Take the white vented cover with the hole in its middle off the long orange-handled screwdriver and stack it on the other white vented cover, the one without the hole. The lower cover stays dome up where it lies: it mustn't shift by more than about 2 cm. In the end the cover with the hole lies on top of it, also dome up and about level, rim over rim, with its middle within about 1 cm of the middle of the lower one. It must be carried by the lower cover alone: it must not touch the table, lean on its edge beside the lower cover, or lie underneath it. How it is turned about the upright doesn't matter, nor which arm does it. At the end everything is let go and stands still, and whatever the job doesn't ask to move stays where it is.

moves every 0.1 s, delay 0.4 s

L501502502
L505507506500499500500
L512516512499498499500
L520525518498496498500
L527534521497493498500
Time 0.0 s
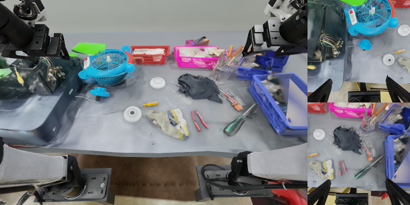C552 R569562338499589546600501502092 L424564341502590543600500497092

L533542522497491498500
L539548519497489498500
L544552514498487498500
L548555508498485497500
L549558501499484497500
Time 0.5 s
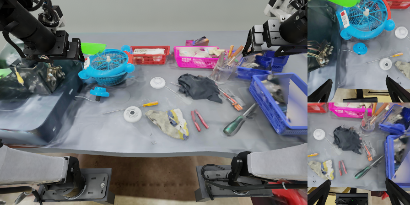C552 R569562338499589546600501502092 L433572348504590543600498496092

L548558494501484497500
L545555487502484497500
L540551482503484497500
L534546479503485497500
L526540478504486497500
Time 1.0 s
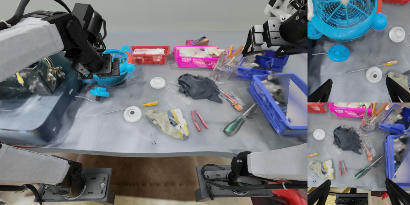C552 R569562338499589546600501502092 L453592354505590543600494502092

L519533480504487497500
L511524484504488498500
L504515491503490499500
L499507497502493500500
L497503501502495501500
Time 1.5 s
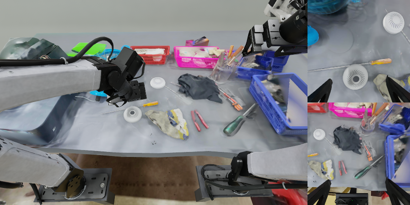C552 R569562338499589546600501502092 L475614345506588546599487512092

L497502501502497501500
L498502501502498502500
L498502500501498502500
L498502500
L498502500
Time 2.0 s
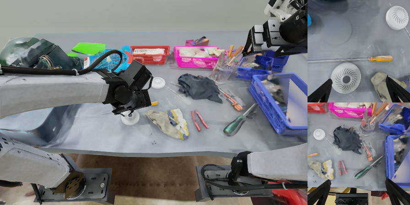C552 R569562338499589546600501502092 L477619342504588548597485519092

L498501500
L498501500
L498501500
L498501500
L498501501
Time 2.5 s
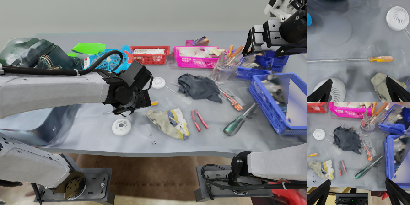C552 R569562338499589546600501502092 L477619342504587548597485520092

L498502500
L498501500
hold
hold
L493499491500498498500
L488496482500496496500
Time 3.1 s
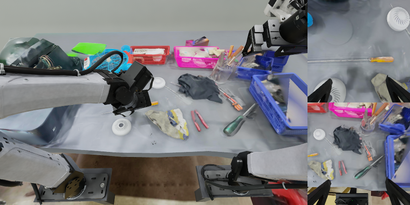C552 R569562338499589546600501502092 L477619342503587549597485520092

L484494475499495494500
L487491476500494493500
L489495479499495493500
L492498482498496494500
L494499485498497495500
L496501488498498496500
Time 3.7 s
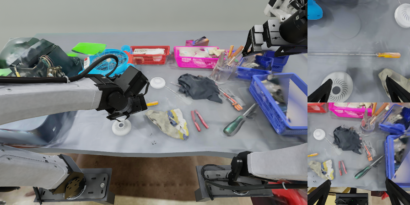C552 R569562338499589546600501502092 L472619336502588548596485524092

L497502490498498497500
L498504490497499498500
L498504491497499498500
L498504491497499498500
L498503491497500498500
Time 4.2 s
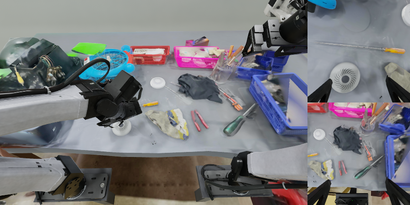C552 R569562338499589546600501502092 L468619331503588547594482529092

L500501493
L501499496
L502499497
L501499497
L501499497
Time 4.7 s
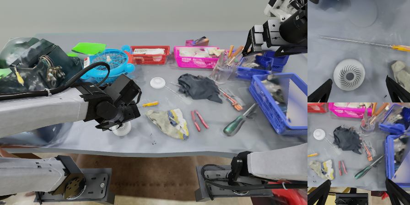C552 R569562338499589546600501502092 L466622328501590543593484532092

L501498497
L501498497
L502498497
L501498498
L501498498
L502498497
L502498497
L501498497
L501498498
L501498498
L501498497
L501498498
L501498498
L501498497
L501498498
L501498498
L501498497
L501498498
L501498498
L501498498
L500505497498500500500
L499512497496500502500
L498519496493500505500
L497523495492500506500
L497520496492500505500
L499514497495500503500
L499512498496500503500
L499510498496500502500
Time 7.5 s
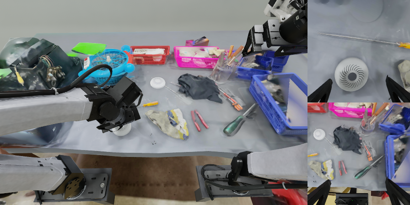C552 R569562338499589546600501502092 L465626327497592538594489533092

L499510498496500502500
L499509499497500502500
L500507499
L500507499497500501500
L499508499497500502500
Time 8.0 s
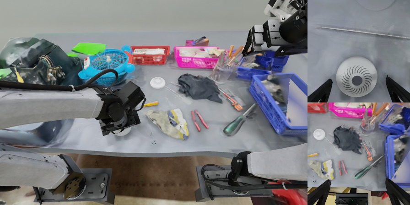C552 R569562338499589546600501502092 L464632325491594532594497533092

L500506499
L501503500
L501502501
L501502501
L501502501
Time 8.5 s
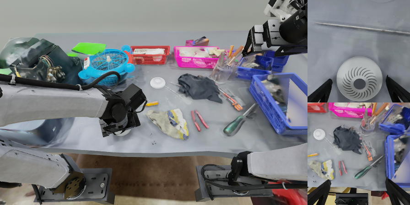C552 R569562338499589546600501502092 L463634324488595528594502533092

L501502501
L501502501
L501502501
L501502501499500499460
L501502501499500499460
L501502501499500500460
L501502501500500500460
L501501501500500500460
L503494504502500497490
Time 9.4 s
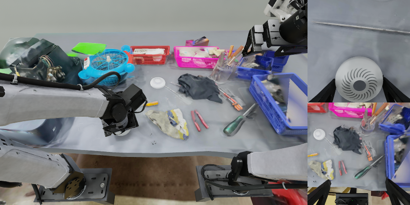C552 R569562338499589546600501502092 L463635324488595528594502533077

L505486506505500495490
L510471511510501490490
L513458514514502486490
L518447520515506486490
L522442523514510488490
L528440530511516493490
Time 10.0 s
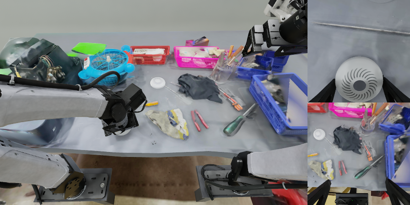C552 R569562338499589546600501502092 L464634324489595529594501533077

L530439534509520496490
L531446536507524500490
L530456535504526504490
L529467534502527507490
L528471535502527507490
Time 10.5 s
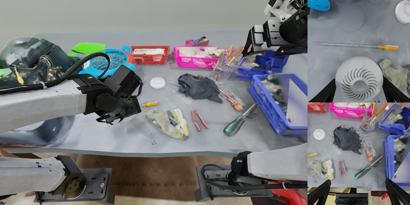C552 R569562338499589546600501502092 L472613332508589545595480522077

L520478525502520504490
L520481526502520504490
L521481529502522505490
L525483538502525505490
L525486538502526506490
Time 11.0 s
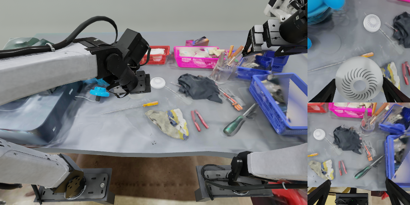C552 R569562338499589546600501502092 L483600345515588545599486494077

L524491538501527506490
L524494539501528506490
L523498540502528505490
L522502540502528504490
L520508538501528504490
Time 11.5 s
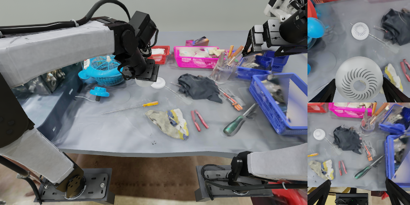C552 R569562338499589546600501502092 L490597355518590540596493472077

L519512538501529504490
L517517536501528503490
L515521535500528502490
L512514525501521501490
L510514521501519499490
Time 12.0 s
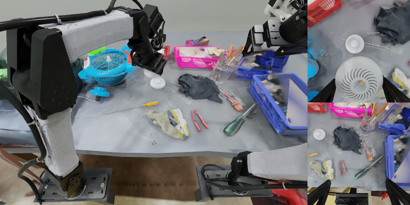C552 R569562338499589546600501502092 L499601370521593532581502442077

L508513518500516499490
L508513519500515498490
L505515516500512499490
L505510512500509498490
L504506509500507498490
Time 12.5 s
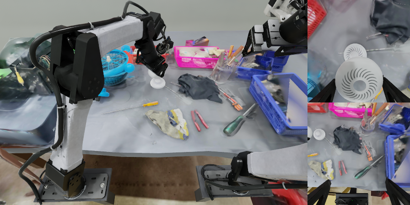C552 R569562338499589546600501502092 L502611380523595523563504422077

L504504509500506497490
L503505508500505497490
L502506508499504497490
L502506507499503498490
L503506508499503498490
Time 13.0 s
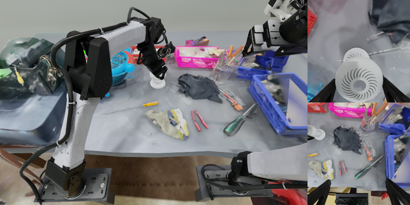C552 R569562338499589546600501502092 L503617383523595519553504416077

L503506507499503497490
L502503507500503497490
L502500507500502497490
L502499507500502497490
L502499506500501497490
